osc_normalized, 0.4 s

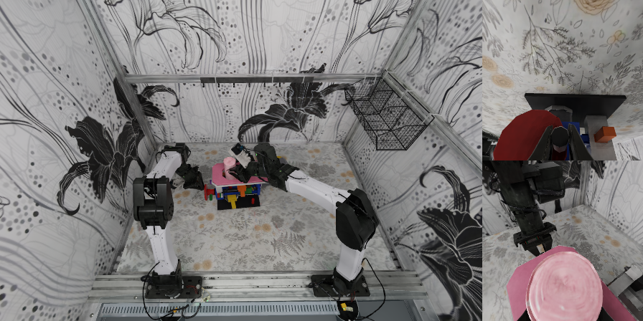R 383 95 237, 39 82 -42, 89 -46 -7, 40. L 386 242 93, -1 -41 -91, 100 6 -4, 14. Camera -129 58 895, 64 0 -77, -1 -100 -1

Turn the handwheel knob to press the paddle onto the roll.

[0.000, 0.000, 0.000, 0.000, 0.000, 0.000, 1.00, -0.054, -0.004, 0.034, 0.002, 0.057, -0.001, 1.00]
